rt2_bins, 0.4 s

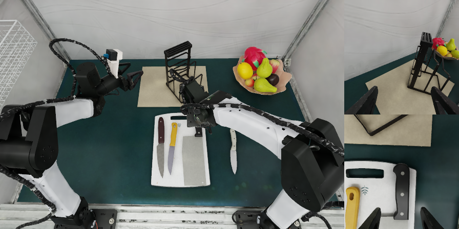R 346 -90 75, 37 0 -93, 3 -100 1, 54. L 517 161 183, 73 -67 -13, -66 -74 11, 74. Camera 5 -10 712, 50 3 -87, 1 -100 -3

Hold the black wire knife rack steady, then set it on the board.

0 128 128 123 128 128 129 107 152 91 122 125 118 104 67
